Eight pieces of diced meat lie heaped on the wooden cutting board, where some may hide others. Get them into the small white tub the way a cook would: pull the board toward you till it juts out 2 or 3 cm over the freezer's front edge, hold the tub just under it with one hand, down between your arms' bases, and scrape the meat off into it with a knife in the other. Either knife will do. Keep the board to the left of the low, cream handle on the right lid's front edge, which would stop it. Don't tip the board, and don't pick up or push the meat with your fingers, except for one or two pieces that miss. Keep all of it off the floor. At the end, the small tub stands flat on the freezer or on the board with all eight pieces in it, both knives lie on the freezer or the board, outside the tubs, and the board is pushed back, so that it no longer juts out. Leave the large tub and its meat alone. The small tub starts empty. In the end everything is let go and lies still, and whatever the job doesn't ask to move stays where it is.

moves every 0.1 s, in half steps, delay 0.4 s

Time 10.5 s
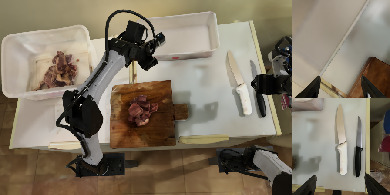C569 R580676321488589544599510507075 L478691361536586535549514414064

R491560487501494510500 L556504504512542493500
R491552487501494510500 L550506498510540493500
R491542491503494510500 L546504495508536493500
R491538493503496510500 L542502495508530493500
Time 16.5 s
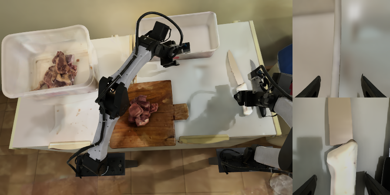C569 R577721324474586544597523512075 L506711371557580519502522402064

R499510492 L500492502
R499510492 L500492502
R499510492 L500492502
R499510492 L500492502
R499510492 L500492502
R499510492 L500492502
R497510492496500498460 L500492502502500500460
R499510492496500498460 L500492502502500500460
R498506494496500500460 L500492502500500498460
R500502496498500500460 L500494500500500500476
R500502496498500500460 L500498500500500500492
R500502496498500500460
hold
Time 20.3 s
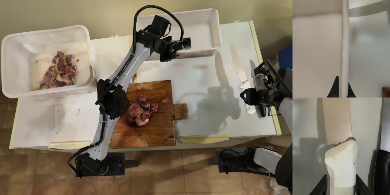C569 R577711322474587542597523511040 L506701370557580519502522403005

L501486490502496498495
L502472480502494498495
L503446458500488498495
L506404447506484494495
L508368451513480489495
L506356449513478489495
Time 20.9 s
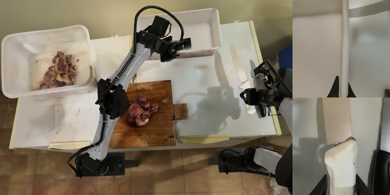C569 R577711322474587542597523512040 L506703371557580520501523403005

L500370446511476491495
L496394444508474493495
L489432461502478496495
L489436459502478498495
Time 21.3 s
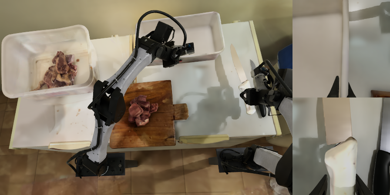C569 R577711322474587542597523512040 L509697363557579522505523403005

L487434455504476498495
L488422445506474496495
L495408436510474493495
L493406432510472493495
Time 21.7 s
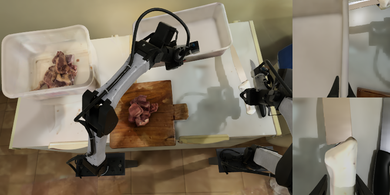C569 R577711322474587542597523512040 L511684354558576529513527404005

L489416433508470493495
L487434431504468496495
L485450429502466498495
L482458427502464498495
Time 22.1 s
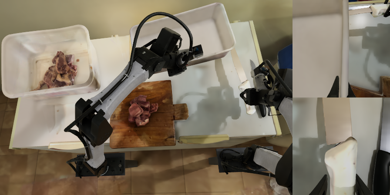C569 R577711322474587542597523512040 L513676345557575534519527406005

L476468454502470498495
L474474454502468498495
L474480446500466500495
L477484432500464500495
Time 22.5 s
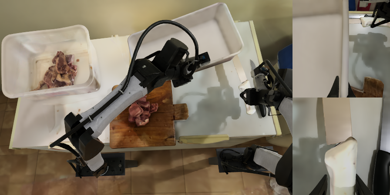C569 R577711322474587542597523512040 L516668331556573539527528408005

L480484421498466500495
L476486424498464500495
L471490430498462502495
L467490464502466502495
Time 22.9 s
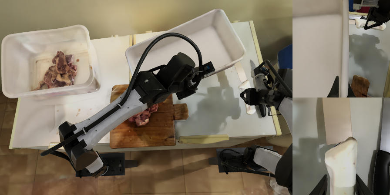C569 R577711322474587542597523512040 L518666320553574542535526410005

L465492465502466502495
L465494457502464502495
L463494441502464504495
L467492432502466502495
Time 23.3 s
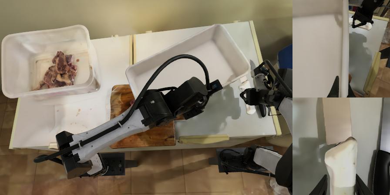C569 R577711322474587542597523512040 L520665304549576542541522412005

L463492437504464502495
L462490447506462500495
R494498504500498498490 L462486449506462498495
R491496509502494496490 L462486449508462497495
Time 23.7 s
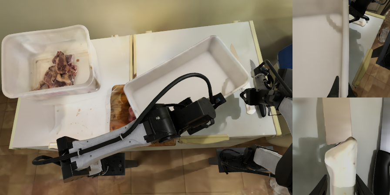C569 R577711322474587542597523512040 L520666292544579543547521414005

R489494511502492494490 L464484451508462495495
R479488520505486490490 L470480450510462493495
R472484526507482485490 L474480452509462491495
R468482530507478483490 L479484455509464491495
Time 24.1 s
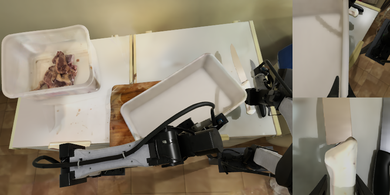C569 R576711322474587542597523512040 L519669276537582543553519417005

R466480533509476481490 L481496455510464493495
R466482533509476481490 L480506453510464497495
R466486531507476481490 L482508453510464497495
R468488530504476480490 L484508451510464495495
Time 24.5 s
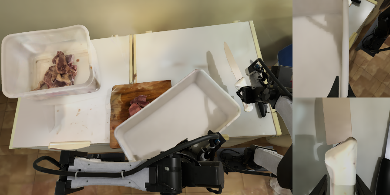C569 R572709325475587543596518521040 L516668261533584543559517421005

R468490532504474478490 L484506453510466493495
R466492533504474478490 L482508451509466491495
R468494530504474478490 L482512451509466491495
R468494528504476478490 L482514449510466493495
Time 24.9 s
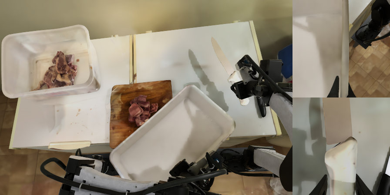C569 R566704330476586545593508535040 L514670247528586544566516427005

R468494528504476478490 L482518449510466493495
R481500519501484482490 L488510477512472493495
R481500519501482482490 L488516477510472493495
R478500522500480480490 L486520471508472495495
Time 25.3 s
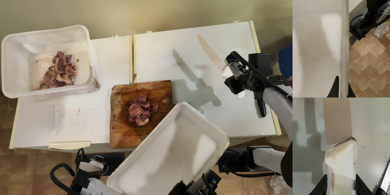C569 R559701335477586546587497549040 L512673233524587543573513433005

R466494529502476478490 L483530455506472498495
R464494529504474478490 L482544449504472500495
R464496527506472477490 L480552453502470500495
R468498525506474477490 L481552461502468502495
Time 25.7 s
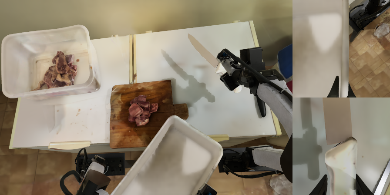C569 R554698339479586547581489558040 L510676222521588544579511440005

R465504519506472477490 L484560469504466504495
R463506515508472477490 L484568475504466506495
R465508509508472479490 L483570481504468506495
R459508511510470479490 L483576489505466508495
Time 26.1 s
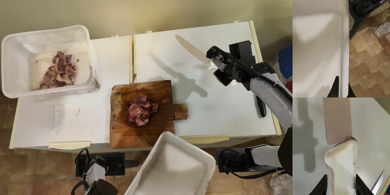C569 R548695344479585548572480567040 L509682212517589542584510446005

R453508512512466479490 L486580495505466508495
R463510509509474481490 L484566505507472510495
R458510507510470479490 L483570515509472511495
R453508510514468479490 L480574524509472513495
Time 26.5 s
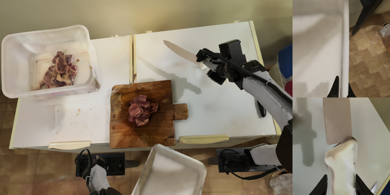C569 R541694345478584550557469577040 L508694203508591541590511459005

R441506511518462479490 L480588534511468515495
R438508509519458481490 L471600544513468519495
R461512509511472483490 L470574550513474519495
R462514507511472487490 L470570558513474519495
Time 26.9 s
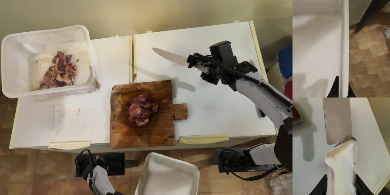C569 R533694346475582552541460582040 L508704199501592539594512469005

R454514507515470489490 L471572562513474519495
R460514505513474491490 L472566556513478517495
R456524497511468489490 L465570563516478521495
R450532496511464489490 L463568563516478521495
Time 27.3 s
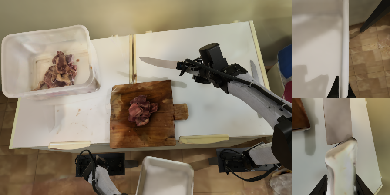C569 R524693347470578554522450584040 L508716200493592538596516479005

R437536493513458489490 L465558567517482517495
R433540487513454489490 L461548571519484517495
R433542485513452491490 L460536575523488514495
R433544483511450491490 L462530579525490512495
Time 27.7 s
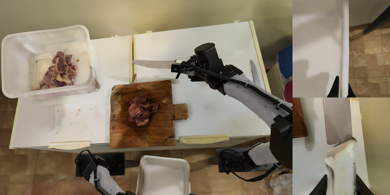C569 R517690350463571559509439579040 L509724205487592537597519487005

R432548481510450493490 L462528583529492510495
R428546481510448495490 L462522587529492508495
R427540485512450497490 L466516577527494508495
R431536487510454497490 L469506567525494508495
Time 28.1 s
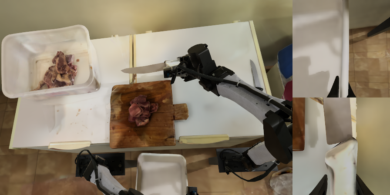C569 R506689352451564559492429570040 L508731210482591538597522493005

R445526490508464499490 L472500552521496506495
R461526493506474500490 L471500544519496507495
R473532494504482500490 L471498542517496507495
R477538494500486500490 L473496540517496507495
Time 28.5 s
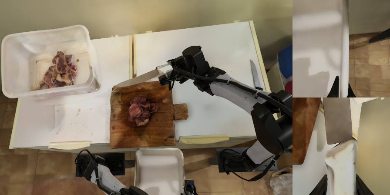C569 R498693351439560552478424562040 L506735217480588543597524496005

R483542491498490498490 L473496538515496507495
R485544489496492498490 L473494538515496507495
R489546489494494496490 L478492532512496505495
R495552486492494497490 L490490521508498503495
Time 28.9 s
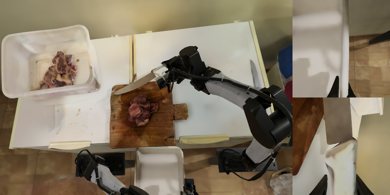C569 R492695351432557546470421553040 L506736218481587545597523497005

R497554486492496495490 L497490508
R497552484492496497490 L498492504
R501550484490496495490 L500492502
R501550482490498495490 L500494502
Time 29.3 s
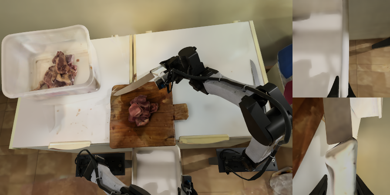C569 R490697352430555546469419550040 L503736223477584549597526500005

R503548482490498495490 L500494502
R503548482490498495490 L500496502
R503548482490498495490
R503548482490498495490
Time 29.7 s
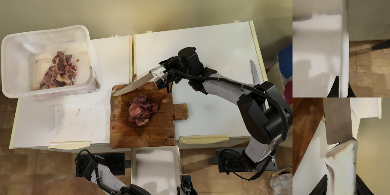C569 R489697353429554546469418549040 L503736223477584549596526501005

R503542484490498495490
R499524488494498496490
R498506494
hold
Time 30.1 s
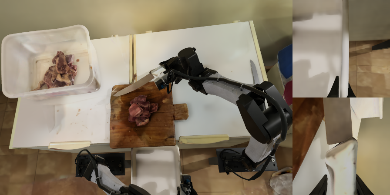C569 R489698352429554545469419549040 L503735223477584549597526501005

hold
hold
hold
hold
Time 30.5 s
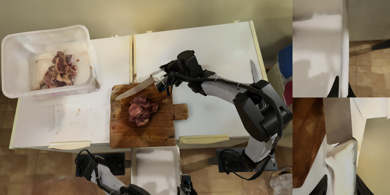C569 R490703350430557543467421552040 L503735223477584549597526501005

hold
hold
R500508502
R500516502
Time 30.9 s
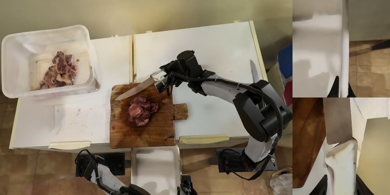C569 R490704350430558542467422552040 L503735223477584549597526501005

R500536500
R502554500
R505552492
R507538485
R508516473
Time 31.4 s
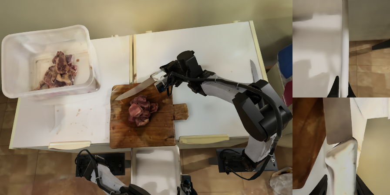C569 R489705350430557543467421552040 L503735223477584549596526500005

R509502463
R514498449
R521498436
R521498432
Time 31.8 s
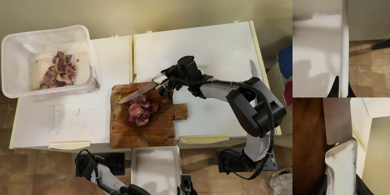C569 R490712349431559542466422553040 L503735223477584549596526500005

R519498430
R519498432
R519498434
R519498432504494498490
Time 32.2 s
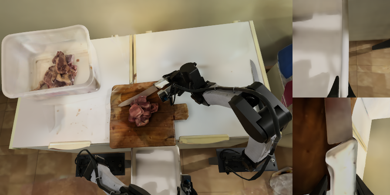C569 R492712341430557543468422553040 L503735223477584549596526500005

R519500430504494496490
R519500430504494496490
R519500430504494496490
R519502428502494496490
